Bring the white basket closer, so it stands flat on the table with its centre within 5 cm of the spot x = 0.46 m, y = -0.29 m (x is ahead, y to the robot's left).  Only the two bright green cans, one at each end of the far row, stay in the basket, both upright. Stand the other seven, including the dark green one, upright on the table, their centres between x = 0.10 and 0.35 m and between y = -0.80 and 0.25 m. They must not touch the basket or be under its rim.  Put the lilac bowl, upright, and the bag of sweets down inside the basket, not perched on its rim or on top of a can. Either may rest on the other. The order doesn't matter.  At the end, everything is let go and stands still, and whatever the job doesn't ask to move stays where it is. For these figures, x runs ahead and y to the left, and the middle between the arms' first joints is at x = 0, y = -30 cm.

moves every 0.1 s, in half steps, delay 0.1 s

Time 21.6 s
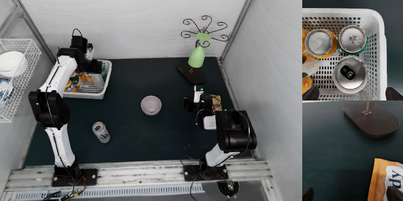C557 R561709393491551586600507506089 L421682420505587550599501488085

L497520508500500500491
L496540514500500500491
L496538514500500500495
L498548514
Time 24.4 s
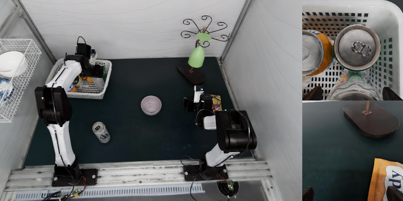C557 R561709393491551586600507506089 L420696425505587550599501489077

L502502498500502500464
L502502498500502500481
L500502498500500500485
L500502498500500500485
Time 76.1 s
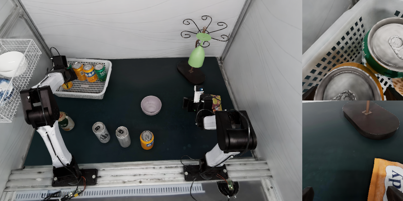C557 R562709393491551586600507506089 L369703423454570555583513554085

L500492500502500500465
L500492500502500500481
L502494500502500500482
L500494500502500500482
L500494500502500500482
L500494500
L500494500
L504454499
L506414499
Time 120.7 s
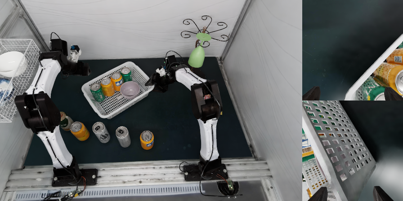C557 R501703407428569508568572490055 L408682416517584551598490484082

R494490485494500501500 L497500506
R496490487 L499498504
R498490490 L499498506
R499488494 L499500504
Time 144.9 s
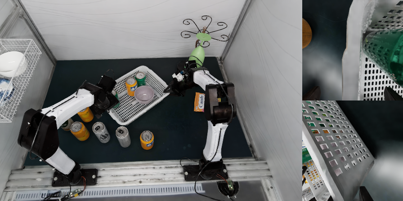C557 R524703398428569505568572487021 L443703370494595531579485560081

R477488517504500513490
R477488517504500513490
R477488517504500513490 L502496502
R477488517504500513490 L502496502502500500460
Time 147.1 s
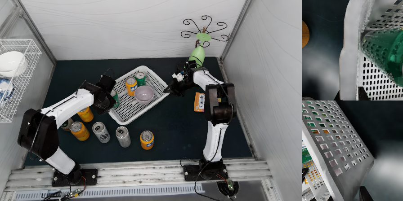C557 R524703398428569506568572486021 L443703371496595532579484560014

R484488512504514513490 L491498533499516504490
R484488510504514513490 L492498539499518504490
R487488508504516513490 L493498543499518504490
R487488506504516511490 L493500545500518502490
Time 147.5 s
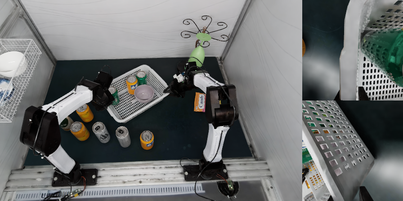C557 R524703398428569511567572482021 L441703377498595532582484554014

R489488504504516511490 L493500547500520502490
R489488504504516511490 L495502548500518502490
R490488502505516509490 L497502546500518502490
R491488505505510509490 L499504532498512502490
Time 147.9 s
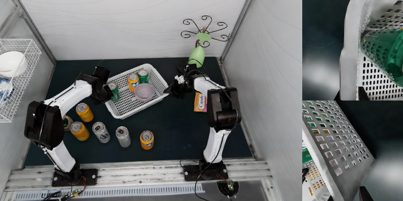C557 R524703397429568519564573475021 L439702385501595533588484545014

R491488505505508509490 L500504528498510502490
R491488503505506509490 L500504524498508502490
R491488503505506509490 L500504524498508502490
R491488503505504507490 L501506516
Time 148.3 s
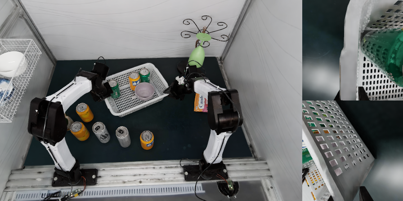C557 R524703397430568523562573471021 L439702389502595532590484540014

R491488503505504507490 L501508516498504500490
R492488501505504507490 L501508516498504500490
R492488501505504507490 L501506516498504500490
R492488501505502507490 L502506514498504500490
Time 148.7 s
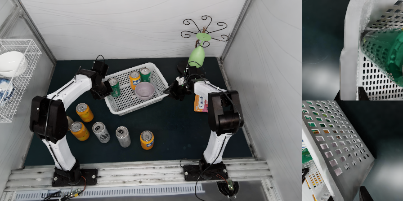C557 R523703397431568525561573469021 L438702392503595532591484537014

R492488501505502507490 L502506512
R492488501505500507490 L503506509
R492488501505498507490 L503506505
R491488503505498507490 L502506502
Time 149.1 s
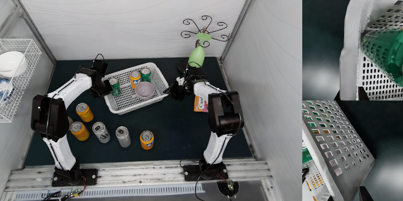C557 R523703397432568526561573469021 L438702393504595532592484536014

R492488501505498507490 L502506502
R492488501505498507490 L502506502
R493488503505498507490 L502506502
R491488503505498507490 L502506502
R491488503505498507490 L502506500
R492488501505496507490 L502506500
R494488501505496507490 L502506498
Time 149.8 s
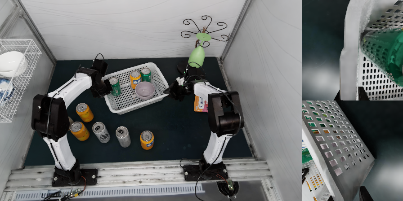C557 R523703397432568526560573468021 L438702393504595532592484535014

R492488501505496507490 L502506498
R492488501505496507490 L502506498
R492488501505496507490 L502506498
R493492503503498505536 L500502500500498502540
R493498505501500504536 L498500500500498502540
R497500506502502500528 L500498502500500500540
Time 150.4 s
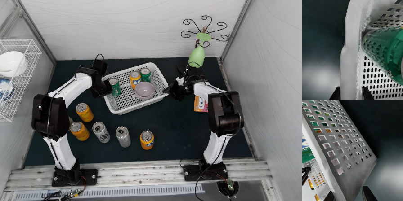C557 R520701396427564525557577471055 L438704392503596529592486537052

R515514510499508492500 L501490508504500499531
R521518511500508490500 L504456513506500499525
R521518511500508488500 L505426517508500499510
R521518511500508488500 L507414517508500499500
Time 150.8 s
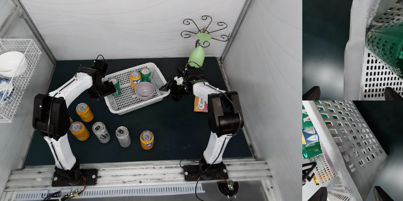C557 R520701396426563524556577470056 L438702392503596528592487537082

R540490502500508488500 L517422519510512500500
R559464495500508488500 L524438516512522504500
R575442487500508488500 L535454522516534504500
R587436489500510486500 L542466529517544507500
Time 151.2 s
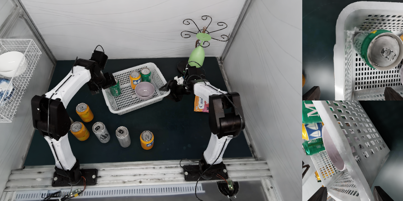C557 R521694394424561524555579472056 L441690395505594533594484530082

R572470493499510484500 L552472543521550505500
R549492497498506486500 L561472552523552506500
R536514500497506483500 L562472556528554504500
R532528501493508483500 L562470556530554501500
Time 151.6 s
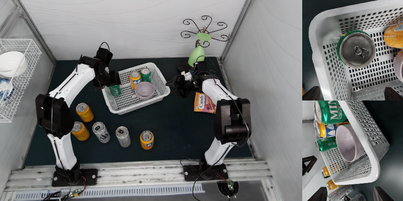C557 R527687393424560526554580473056 L447688399508593536599487511082

R534528505493510481500 L553472549530554501500
R535528508495510481500 L548472546533554499500
R535528508495510481500 L547476548533556499500
R535526509495510481500 L551480546535556499500
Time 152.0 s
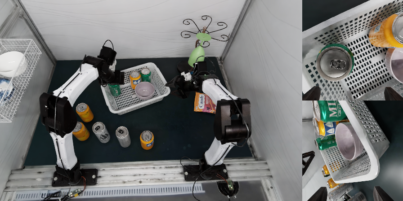C557 R527687393424560525554580473056 L454687405516589542598490483082

R535526509495510481500 L559488548533558499500
R535526509495510481500 L565496551531558499500
R535526509497510481500 L569500551529554498500
R535528509497510481500 L567492551529548498500
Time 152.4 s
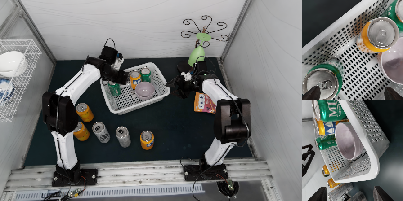C557 R527687392424560525554580472056 L459689409524587543592493462082

R533526511497510483500 L563476550529540494500
R531526511497510483500 L555466547530534492500
R531526511497510483500 L548464542526528492500
R531526511497510483500 L541470537523524493500
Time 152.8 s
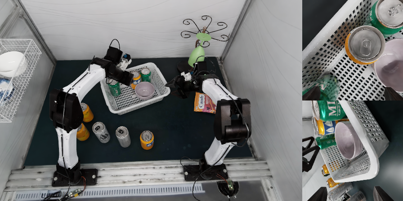C557 R527687392424560524554579472056 L466691414531585544584497446082

R531526511497510483500 L537472534521520493500
R531526511497510483500 L536474532519520493500
R527524510497510483500 L536474532519518493500
R523522510496508485500 L536472532519518493500
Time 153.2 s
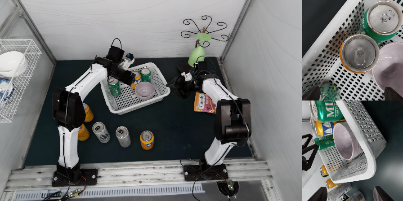C557 R529688393426563526556578471056 L469692416533584544581499441082

R515520506498506490500 L532472527517516493500
R511518506497504491500 L529470523517514493500
R509518505497504493500 L523470520515510492500
R510516504497504493500 L522472518515508492500
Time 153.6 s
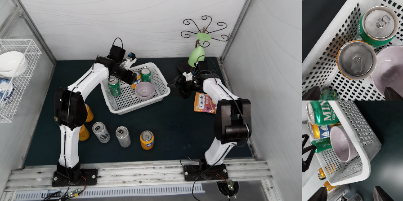C557 R529688393428564526557576471056 L470692417534583544579500438082

R509516505497504493500 L521472519514508490500
R509516505497504493500 L519472519514508490500
R507516505497502495500 L519472519513508492500
R507516505499502496500 L519472519515508492500
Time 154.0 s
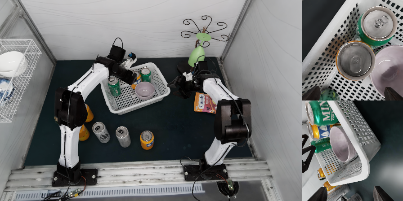C557 R529688393428564526558576470056 L471692417535583544578500438082

R507516505499502496500 L519472519515508492500
R507516505497504495500 L517472519513508492500
R507516505497504495500 L517472519513506492500
R507516505497504495500 L517472519513506492500
R507516505497504495500 L518474517513506492500
R507516505497504495500 L518474517513506492500
R507516505497504495500 L517474519513506492500
R507516505 L518474517513506492500
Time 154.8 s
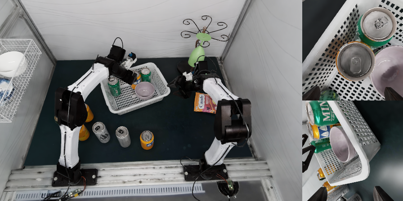C557 R530688393428565526558576471056 L471692418535583544578500438082

R506512503 L518474517513506492500
R504508503 L518474517513506492500
R502504500 L518474517513506492500
L518474517513506492500
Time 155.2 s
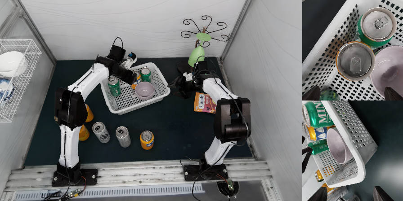C557 R530690393430566526559575469056 L471692418535582544578500438082

L516476517511506492500
L512480512509506493500
L507484507507504497500
L505486505504502499500
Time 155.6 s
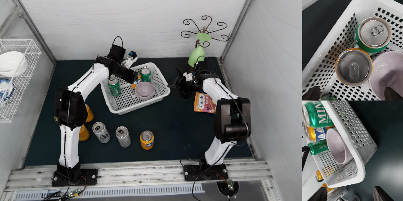C557 R530690393430566526559575469056 L473690419538580546577500436082

L503488505
L503488505
L501490504
L501490504
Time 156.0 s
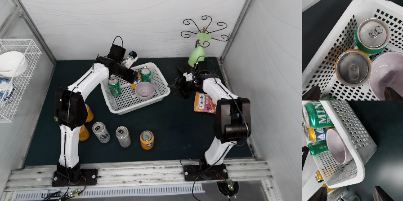C557 R530690393430566526559575469056 L473690419538580546577500436082

L501490504
L501490504
L501490504
L501490504
L502492502
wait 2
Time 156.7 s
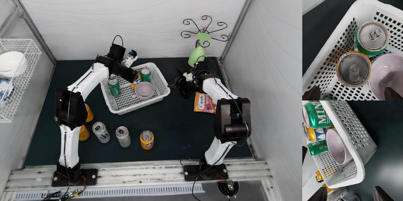C557 R530690393430566526559575469056 L473689420539579547577501436082

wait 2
L509518509
L516536517
L514536516
L513542518
L511536520
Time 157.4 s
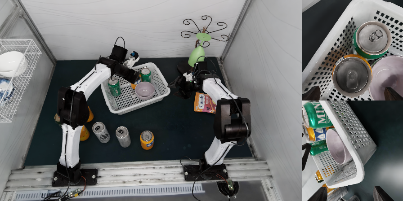C557 R530690393430566526559575469056 L475694421539580546576500435082

L511534522
L509526518
L510522516
L508516515
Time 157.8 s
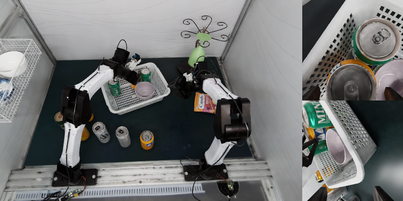C557 R530690393430566526559575469056 L477698423539580546576500435082

L507516517
L506518515
L504520515
L504520513
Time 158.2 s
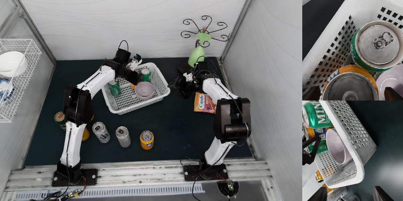C557 R530690393430566526559575469056 L478700425539579546576501434082

L502516512
L502512510
L501506508
L499504508
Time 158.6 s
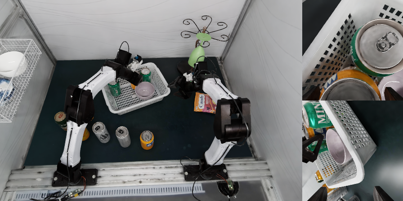C557 R530690393430566526559575469056 L478702425540579546575501434082

L499504506
L499506506
L499506506
L497506506
L497506506
L497506506
L497506506
L497506506
L497506506
L497506506
R513504496508494489488 L497506506502496498467
R526506492513488480488 L497506506502496498467
R539510486521482469493 L497506504500496500483
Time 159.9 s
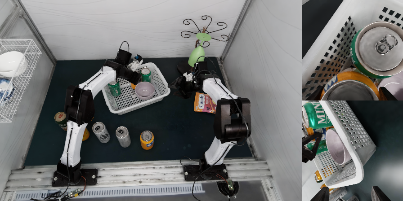C557 R531691394431567527560574471048 L479702426540579547575501434066

R545510481524478461500 L498508502500496500485
R544506478524476461500 L494478501500496500485
R540500476524476463500 L492448499500496500485
R538496478523478467500 L490424496
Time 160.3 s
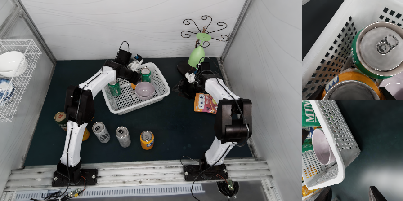C557 R538693392441575528575565485044 L478701425539580546576501435065

R534498477521480469500 L490398498505496497490
R534498479521480469500 L491380503509496495490
R533496481519480469500 L491374503509496493490
R526494486516484476500 L491396503509496493490
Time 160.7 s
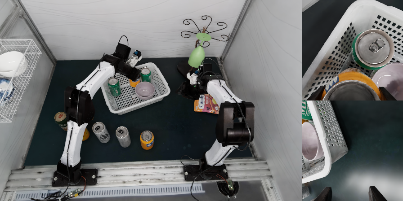C557 R543695390449580531584554498044 L478689425538580546576501435065

R526494486516486476500 L492404501511490492490
R527496482516486476500 L493414495513486492490
R529494482518484473500 L493394495518482489490
R524490490518486478500 L496384501522484487490
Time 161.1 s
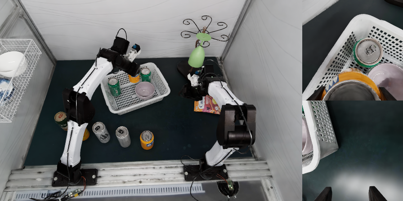C557 R546696389455583532589546506044 L477683424538580547577501437065

R526490492518486476500 L503368480526482486490
R528492492520484477500 L506352458529480484490
R521490493517488480500 L506360464529482484490
R525488496519486479500 L512360459531482483490
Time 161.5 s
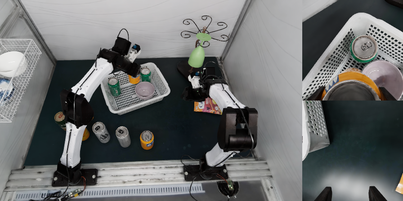C557 R550697387461586534592536514044 L478679419535580549581501441065

R516484500517490484500 L504384484529482484490
R522486499519488481500 L503412468522480487490
R525488498519486479500 L507422453520480487490
R529490494522484475500 L510426433520478487490
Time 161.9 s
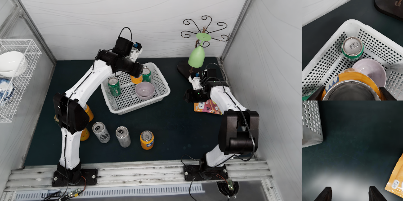C557 R553697386466586537594528521044 L481672412535577553583501444066

R525486498519488479500 L510416449523482485490
R525486498522486477500 L513404455527480482490
R526486500522486475500 L511408457527476482490
R531490499524484473500 L509420443525474484490
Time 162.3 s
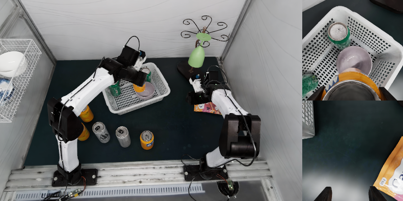C557 R556698384472587541594517528044 L486671398533578553585500447066

R524488502519486479500 L501426458523476485490
R526486502522486477500 L507426455523478483490
R526486502522486477500 L507428455523476481490
R531488499524484473500 L505432442523472483490
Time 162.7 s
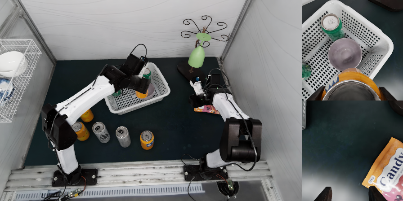C557 R560699383478586545593505535044 L489670387530578555587501451066

R524484502519486479500 L501432458521476483490
R524484504522486477500 L503438456521474481490
R526484504522484475500 L499452453519470483490
R531488499524484473500 L497464443519468485490
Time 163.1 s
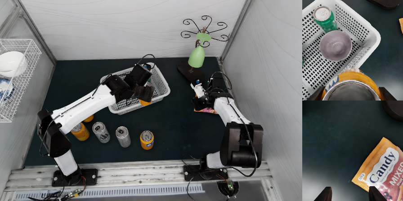C557 R564700382484585551590492542044 L493669375528576558590500456066

R524486502522488477500 L496460461519472485490
R524484504522486477500 L492480472516472486490
R525484506522484475500 L486498488516468490490
R532484503524484473500 L481520489513464494490
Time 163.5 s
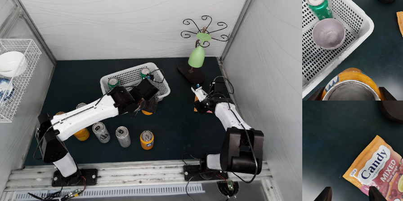C557 R567701380489583555587481546044 L497673365526577559592500460066

R524484504522488477500 L482504499515468492490
R521482505522486477500 L489512508515472492490
R523482508524484475500 L491528521515474494490
R530484505524484473500 L488550526513472496490
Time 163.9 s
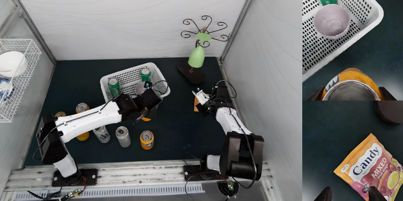C557 R571701379494579561580467550044 L495681361519578560595501469066

R524484504520486477500 L488542524512476498490
R523482506522484475500 L490546523512478498490
R527482506527482472500 L494544523515480496490
R528484502527484472500 L496542526515482496490
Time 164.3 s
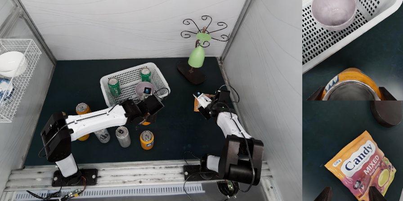C557 R575702378497576565574457552044 L494692361513580559597503475066

R532484503529478468500 L494552523515484496490
R536480506532474462500 L494556523517486497490
R540480504537472459500 L492530523517488495490
R538478504537468457500 L496502526519488495490
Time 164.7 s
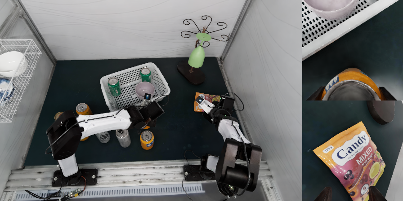C557 R581705375503570572562442553044 L494703361511580559597504477066

R535474508539466456500 L496498524515490494490
R535470509542464454500 L499498522513490492490
R533470511542462452500 L497500522513490492490
R529474511540462454500 L497500522513490494490
